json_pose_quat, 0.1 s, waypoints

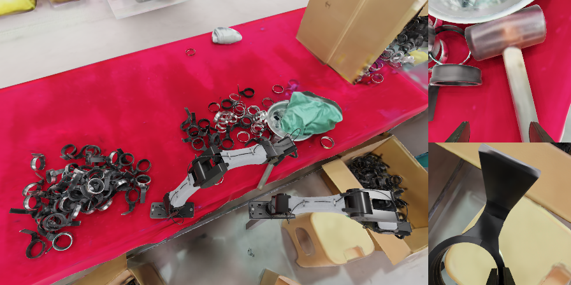R -13 -692 -80, 37 -26 -89, -59 -81 -1, 7. L 253 -248 100, 50 -30 -81, -69 -71 -16, 53. Camera -173 36 978, 48 0 -88, -1 -100 0
{"right": {"position": [-0.013, -0.692, -0.080], "rotation": [0.066, 0.925, -0.301, 0.222], "gripper": 0.007}, "left": {"position": [0.253, -0.248, 0.100], "rotation": [0.040, 0.874, -0.378, 0.302], "gripper": 0.053}}

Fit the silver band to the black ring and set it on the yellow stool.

{"right": {"position": [-0.029, -0.716, -0.102], "rotation": [0.076, 0.922, -0.311, 0.217], "gripper": 0.000}, "left": {"position": [0.261, -0.265, 0.124], "rotation": [0.066, 0.887, -0.324, 0.322], "gripper": 0.054}}
